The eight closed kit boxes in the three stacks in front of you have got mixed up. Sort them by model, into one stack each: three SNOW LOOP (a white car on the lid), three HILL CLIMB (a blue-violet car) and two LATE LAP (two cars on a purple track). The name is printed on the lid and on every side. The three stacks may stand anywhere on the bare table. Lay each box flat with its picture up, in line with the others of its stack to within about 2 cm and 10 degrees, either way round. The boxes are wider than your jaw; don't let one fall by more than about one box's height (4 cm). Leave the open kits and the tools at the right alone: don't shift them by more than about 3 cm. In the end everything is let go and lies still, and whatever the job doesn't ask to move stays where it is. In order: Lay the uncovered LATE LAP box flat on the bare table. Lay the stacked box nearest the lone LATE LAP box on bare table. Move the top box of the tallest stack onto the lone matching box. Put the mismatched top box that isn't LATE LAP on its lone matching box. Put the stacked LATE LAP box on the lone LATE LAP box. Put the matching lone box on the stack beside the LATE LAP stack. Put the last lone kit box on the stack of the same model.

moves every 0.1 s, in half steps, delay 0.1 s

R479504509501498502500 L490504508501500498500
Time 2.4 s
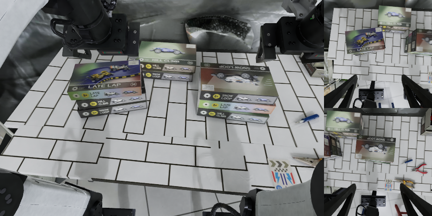C551 R568571338499590543600501499094 L477569341502589546600499498094

R460508516501496504500 L480508513501502496500
R439512527502494507500 L472514521502502492500
R429514535504494509500 L470514527505506491500
R427516541506498510500 L473512530507510488500
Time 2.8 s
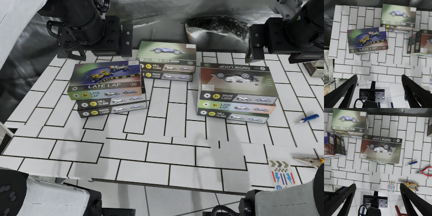C551 R559572340494590543600504505094 L471572343501590544600497502094

R428518543506500510500 L477508531509514488500
R428518545506500510500 L479508532512514487500
R429518547508500510500 L481508532512514487500
R427520547508500510500 L479510534512514487500
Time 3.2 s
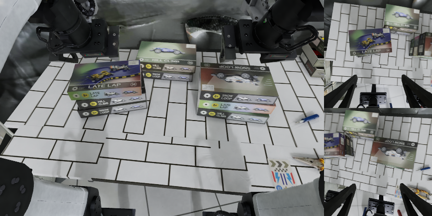C551 R546576345487589543599509510094 L465576347506589545600492502094

R427520547508500510500 L479510534512514487500
R427520549508500510500 L478512536511516489500
R426520551507500512500 L480518538509516488500
R425522548507500512500 L479522540509516488500
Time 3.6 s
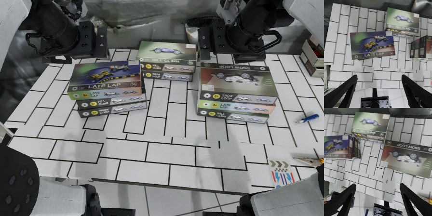C551 R534580350481588544598514514094 L459578351511587547599487500094

R423522548507498512500 L480522538509514488500
R421522547508498510500 L480522538509514488500
R421522547510498511500 L480520538512514487500
R421524547509498513500 L478524537512514487500
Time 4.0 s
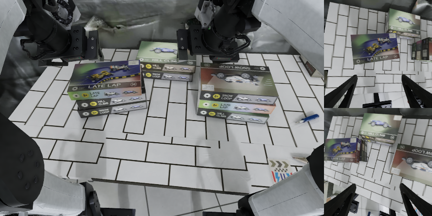C551 R522584355475586544597519518094 L453583355516586548598483498094

R423526548507498512500 L476524537510512486500
R423524550509498513500 L478524537510512486500
R419526549509496513500 L478524537511512489500
R415524546509494513500 L476526535511514489500
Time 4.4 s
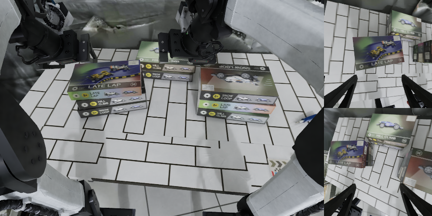C551 R511589361470585544595522521094 L447588360521584549597478497094

R415526546509494513500 L476528535511512489500
R416528544507494514500 L476528537512512487500
R416524544508494515500 L476530535510512486500
R421518541508496515500 L479526532510512486500
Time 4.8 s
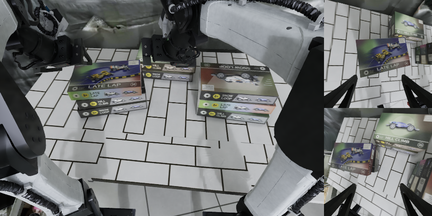C551 R500596366466583544594525525094 L442594364526583550596473495094

R423512540510494515500 L482524528509512488500
R442500530509496513500 L494510523511510490500
R449494530509496513500 L496506522510510492500
R449490528509496513500 L497506520510510492500
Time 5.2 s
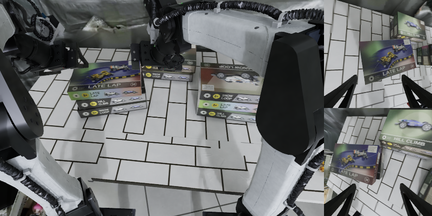C551 R493601369463582544592527527094 L438598367529581551595471492094

R454488525509496513500 L496508515508508492500
R453488523507496512500 L494508515508506492500
R455486523507496512500 L496506514508506492500
R459486522507496512500 L499506512506508491500
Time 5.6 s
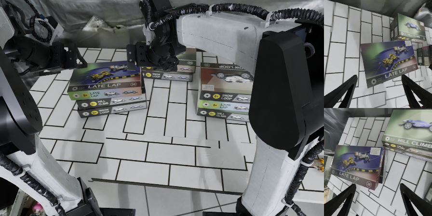C551 R489602371461581544592529528094 L437599368530580552595470491094

R459488520508496510500 L499510510505508491500
R460486518508496510500 L499508510504508493500
R462486517508496510500 L499504510506506493500
R462486519508496510500 L499500512508506494500
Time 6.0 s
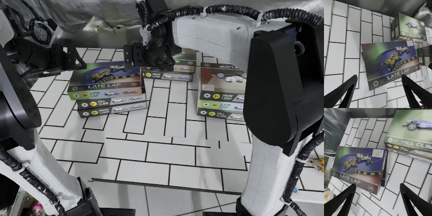C551 R487604372460580544591530529094 L436601369532580551594468491094

R462486519506496510500 L499500512508506494500
R464486517506496510500 L499500510506506493500
R469484515506498510500 L502500509506506493500
R474482512506498510500 L504496507506506493500
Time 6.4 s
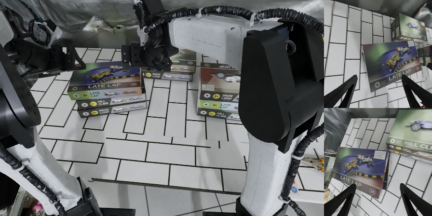C551 R485604373459580544591530529094 L435602369532579552594468490094

R477482510506498508500 L504494507506506493500
R477482510506498508500 L504494507506504493500
R477482508504498507500 L504494507506504493500
R477484508504498507500 L504494507506504493500
R477484508504498507500 L504494507506504493500
R477484508504498507500 L504494507506504493500
R477484508504496507500 L504496507506504493500
R477484508504496507500 L505496505504504493500
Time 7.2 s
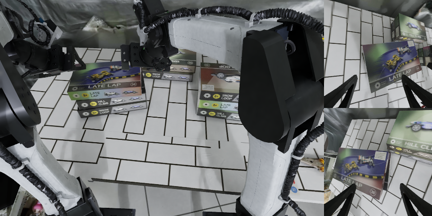C551 R484604373458579545590531529094 L435602370532579552594468490094

R481484509505498505500 L505496505504504493500
R483488508505498505500 L505496505504504493500
R483488508505498505500 L505496505504504493500
R485490508505498505500 L505496505504504493500
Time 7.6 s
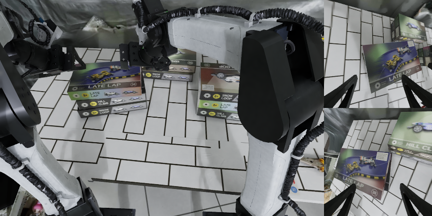C551 R484603373458579545590532530094 L435602370532579552594468490094

R486490507 L505496505504504493500
R486492507 L503496505503504495500
R486492505 L503494503
R486492505 L501492502
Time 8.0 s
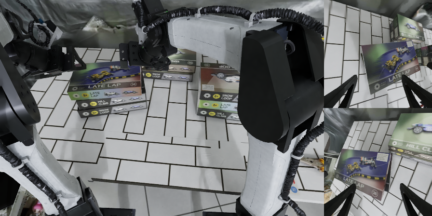C551 R483603374457578545590532530094 L435602370535578552593465489094

R488492505 L501492502
R486492505 L501492502
R486492505 L499492502
R488492505 L499492502
R488492505 L499494502
R486492505 L499492502
R484520500 L497522497
R479550492 L492552492
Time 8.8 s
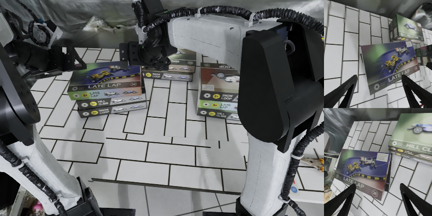C551 R483603374457578546590532530094 L435602370536577553593465488094

R482552491 L492552490
R484564491 L498564493
R482558506505500503500 L503562505505502503500
R477562508 L511566505
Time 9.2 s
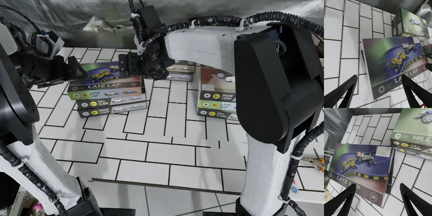C551 R481612372456578545589532531094 L435612368536577552593465489094

R474560505 L519556507
R468538504 L522532510
R467534499 L529524508
R465526493498500499500 L539520502498502501500
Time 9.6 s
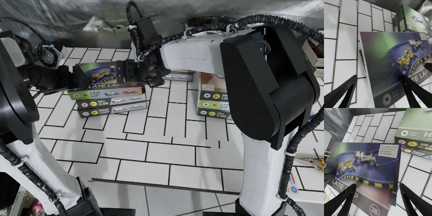C551 R477616373453575546588535533094 L436616369537575555592464486094

R464518488498498501500 L549518496494504498500
R457506484497492505500 L553512487489506493500
R449492480497486510500 L558506478487508486500
R446482477499482512500 L557502474486510484500
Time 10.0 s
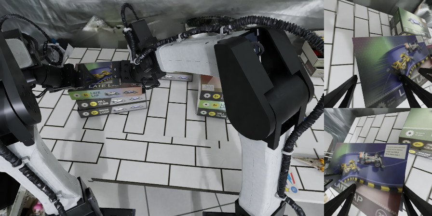C551 R475616373453575547588535532094 L440616371539573556592464483094

R441472474498478516500 L553496471486510482500
R440452476500478516500 L548476474490510485500
R439432480502478517500 L547456477492510485500
R441406480504480518500 L547428479492510485500
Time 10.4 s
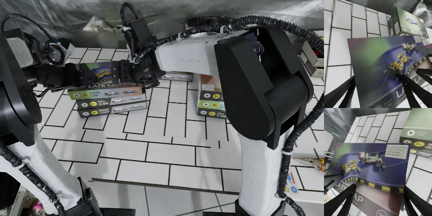C551 R475615372453576546588535532094 L441615371540573555591463484094

R441384482506480518500 L546404481495510486500
R443398481506480518500 L547418479495510486500
R447424475504480518500 L550444474495510486500
R450446472504480516500 L553468471493510486500
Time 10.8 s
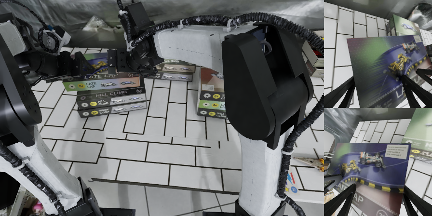C551 R474607373453575546588535532094 L440607372539574555592463484094

R450452472504480518500 L553474471493510486500
R447448475506480518500 L550470476497510487500
R447446475507480519500 L549470478499510487500
R446446477507480519500 L549468480499510487500
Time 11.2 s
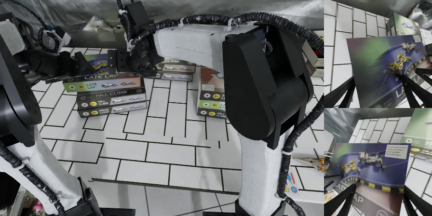C551 R474607373453576545588535532094 L440607371540575553591462485094

R446446477507482519500 L549468480499510487500
R446446477507482519500 L549468480499510487500
R446446477507482519500 L549468480499510487500
R446446477507482519500 L548468482501510488500
R446446477507482519500 L548468482501510488500
R447446480507482519500 L548470482501510488500
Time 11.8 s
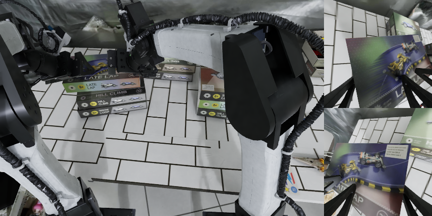C551 R474607372453576545588535532094 L440607371539575554592463485094

R449446480507482519500 L548472484500510485500
R449446480507482519500 L548474484500510485500
R449446480507482519500 L548474484500510485500
R449448480507482519500 L548474484500510485500
R446444461507482519500 L543472462500510485500
R444442439507482519500 L538470442500508485500
R440440416507482519500 L533470416500508485500
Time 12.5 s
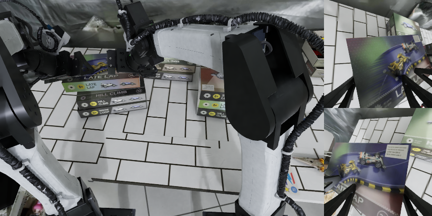C551 R473606371452576545587535533094 L439605369538575555592464486094

R444444400506484518500 L533476401498508483500
R447448397506486518500 L534482397496510482500
R450454402506490518500 L536486398497512481500
R452456407507492519500 L538488398499512479500
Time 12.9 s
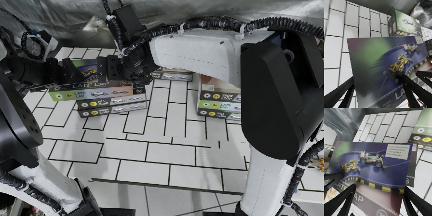C551 R469604357451576543586536535094 L435603356535576555593465489094

R456458410507492519500 L538490398499510479500
R457460414509494519500 L539492399500510477500
R458460418509496519500 L541492399500510477500
R459462421509496519500 L541498399500510477500
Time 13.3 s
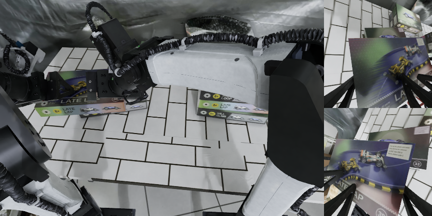C551 R466604342450576541586536537094 L432603342534576556593465490094

R460464423509498521500 L542500397498510477500
R464478434509500521500 L548516407498510477500
R467492446509502521500 L549530416498510477500
R470512471509502521500 L556552436496510476500
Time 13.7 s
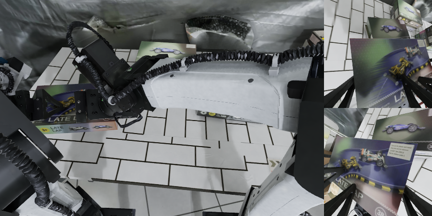C551 R463607328450577539585536538094 L429606329534576556593466491094

R470522490510502523500 L557562455497508474500
R470520504512502526500 L558562470498508477500
R463512509514502526500 L550560476498506477500
R456490511516500527500 L544538483500504477500
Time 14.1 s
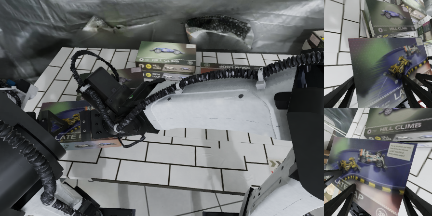C551 R465618325452578539586535536094 L431617325536576554593464488094

R451490512514500526500 L541536486498502477500
R452494510512498526500 L541534486498502477500
R456494509510496523500 L545530485496502476500
R457492507510496523500 L545530485497502474500
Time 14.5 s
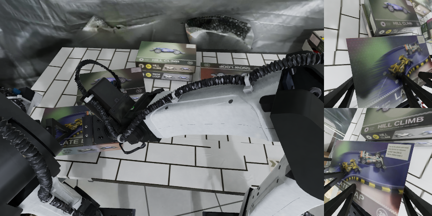C551 R465622325451577541586536536094 L431622324536576555593465488094

R457488507510496523500 L547526486496502476500
R457488505510496523500 L547526486495502474500
R457488505509496521500 L548524484495502474500
R455486505508496523500 L548524484495502474500
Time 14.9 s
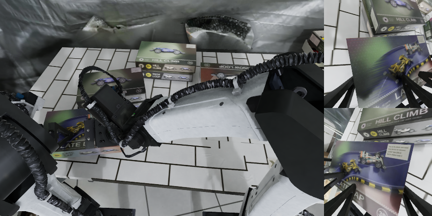C551 R464625325451576542586536536094 L430625324536575555593465487094

R457484505509496521500 L550522482495500474500
R457484505508494523500 L550522482495502474500
R457484505508494523500 L550522482495502474500
R457480505510494523500 L550518482495502474500
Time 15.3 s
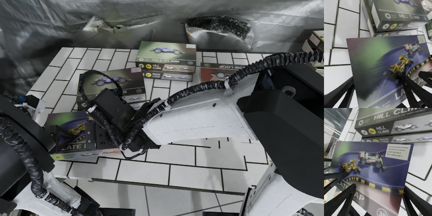C551 R464627325451576542586536535094 L430627324535575555593466487094

R458474503508494523500 L550512482495502474500
R458470503508494523500 L552508483495502474500
R458468503509494521500 L552506483493502473500
R460470504509494521500 L550506482493502473500
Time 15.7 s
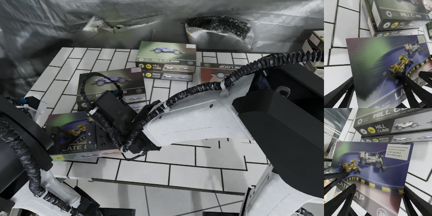C551 R464628326450576542586537535094 L430628324535575556593466487094

R460470504509494521500 L552506483493502473500
R460470504509494521500 L552506483493502473500
R460470504509494521500 L550506482493502473500
R462482504509498521500 L554518485493504473500
R464492505509502521500 L557530486493506473500
R465502505507502520500 L559540487493508473500
R465502505507500520500 L559538487493508473500
R463494507506498522500 L557532486493506473500
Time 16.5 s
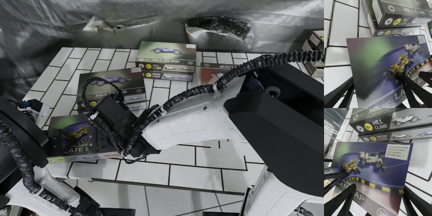C551 R465632325452576543587536534094 L431632325537575555593465486094

R461490506508498523500 L556526484492506475500
R462488504509496521500 L557522482492504475500
R464488505507496520500 L557522480492504475500
R464488505507496520500 L559522481491504473500
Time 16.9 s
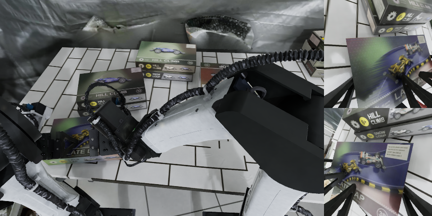C551 R465635325452576543587536533094 L431635325536575555593466486094

R464488505507496520500 L560524479491504473500
R464484503507496520500 L558520478489504472500
R464482503507496519500 L560518477488504474500
R464482503506496518500 L560518477488504474500
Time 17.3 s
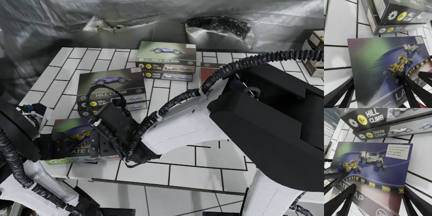C551 R464636326451575544587537533094 L431636326537575556593465485094

R465482501506494518500 L561518475488504474500
R465482501506494518500 L561518475486504474500
R465482501506494518500 L561518475486504474500
R465482501506494518500 L561518475487504472500
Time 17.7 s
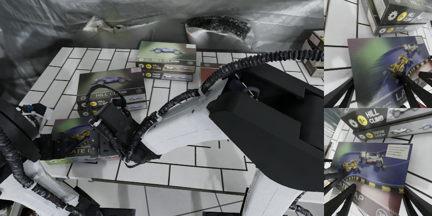C551 R465636326452575545587537533094 L430636326536574556593466485094

R465482501506494518500 L561518475487504472500
R486490505504500507500 L541512480488504482500
R508500508502504499500 L521506485491502494500
R527494509504506493500 L498492485492502498500
R541488509503508488500 L476480483493502502500
R544460506503508490500 L466454481491502502500
R546432506503508490500 L467436477490500497500
R541416515502506492500 L491430481488500493500
R538412529501506490500 L514430485486500490500
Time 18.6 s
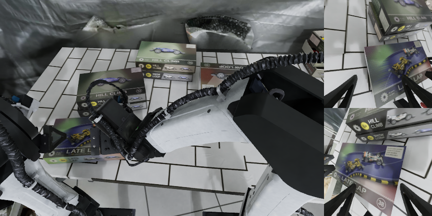C551 R466627325451575545587537533094 L422625327533574558594471484094

R541432548499504487500 L532442504485500488500
R553454566496502484500 L539448525486496490500
R560472578496500484500 L539460541486494490500
R556478577494496484500 L533466548486488490500
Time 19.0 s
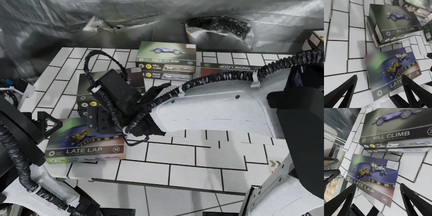C551 R468616334451574546587538532094 L426617333536574556593470481094

R548482575493492486500 L521470553488484493500
R542488575493490486500 L511470559488482497500
R544504574492490483500 L505472566491482502500
R544510574490490483500 L500474568493482504500
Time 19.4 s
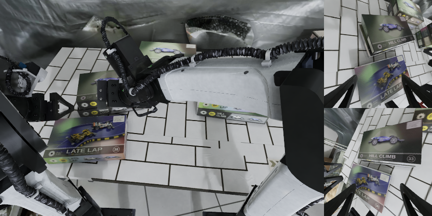C551 R472609348450574545586537534094 L433612342540574554592464483094

R544512574490490483500 L495484571492480506500
R544514576490490485500 L493492573492480506500
R544520568490490485500 L490504570493480504500
R542528559489492487500 L487510565493480504500
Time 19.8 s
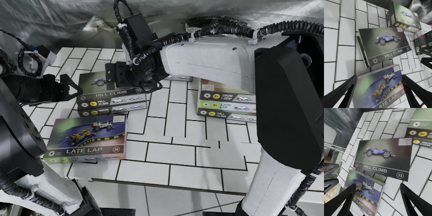C551 R475607361450576542586536536094 L437608353539574555592463485094

R536530535489494487500 L479512546494482507500
R533530530490494489500 L478510544495482509500
R533528530490496489500 L477508541495484509500
R532524529492498490500 L478508536495486509500
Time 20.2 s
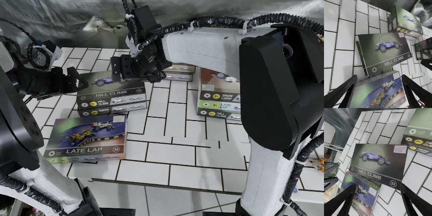C551 R477608367450577539585536539094 L438609359537575555592462489094

R533526530492500490500 L479508534495486509500
R533526523492500490500 L477510531497486510500
R533526523492500492500 L478510529497488510500
R533526523492500492500 L478510529497488510500
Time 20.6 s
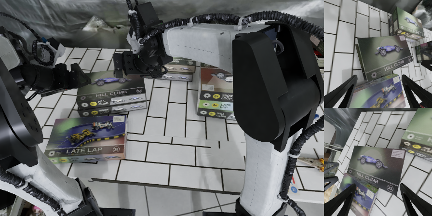C551 R478608370450577538585535540094 L439610362537575555592462490094

R533528523490500491500 L478508529497488510500
R532526521490500489500 L478506527497490510500
R530526518492500490500 L478506527497490510500
R533528517492502490500 L476508527497488510500
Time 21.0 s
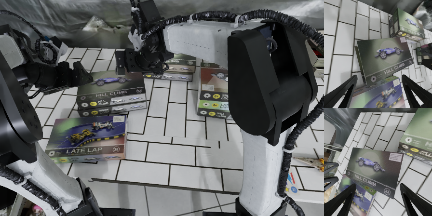C551 R478608373449578537584535541094 L440610364536575555592462491094

R532528513492502492500 L477508523497490510500
R532526513492502492500 L476508519497490510500
R531524508492502492500 L475506516499490510500
R529524508492504492500 L474506514499490510500
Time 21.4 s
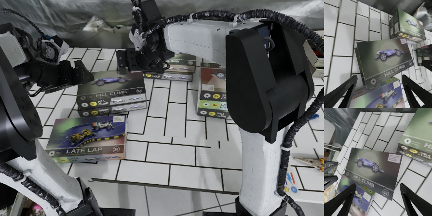C551 R479609374449578537584535541094 L440610366536575555592462492094

R528524505492504492500 L476506514499490510500
R528524505492504492500 L476508512497490510500
R527524507492504492500 L477508510497490510500
R527524507492504492500 L477508510497490510500
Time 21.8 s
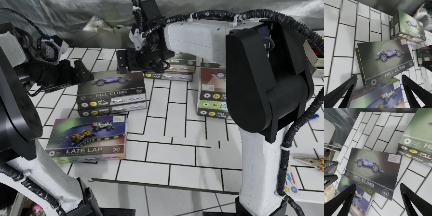C551 R479609374449578537584535541094 L440610366536575556592462492094

R527524507492504492500 L477508510497492510500
R528524505492504492500 L477508510497492510500
R528526505492504492500 L477508510497492510500
R526522505494504492500 L477508510497492510500
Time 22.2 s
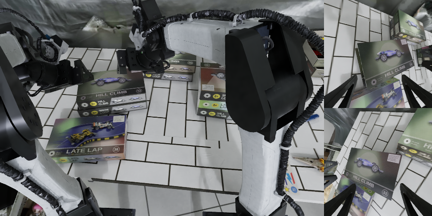C551 R480610375450579536584535541094 L440610366536575556592462492094

R522518504495502495500 L477508510497492510500
R522516504495502495500 L481506509498492508500
R522516504495502495500 L485502508500494506500
R520516503495502495500 L490500506
